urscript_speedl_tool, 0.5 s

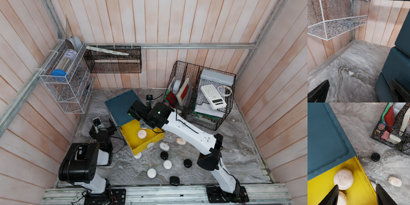R -17 647 418, -5 80 60, 100 0 7, 58. L -312 778 468, -40 15 90, 91 -7 41, 97. Camera 888, 0 78 63, 100 0 0

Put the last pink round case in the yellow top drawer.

speedl(in_tool([-0.019, 0.127, 0.003, 0.01, -0.07, -0.07]), a=5) # right
rq_move(105) # right
speedl(in_tool([0.000, 0.000, 0.000, 0.00, 0.00, 0.00]), a=5) # left
rq_move(0) # left
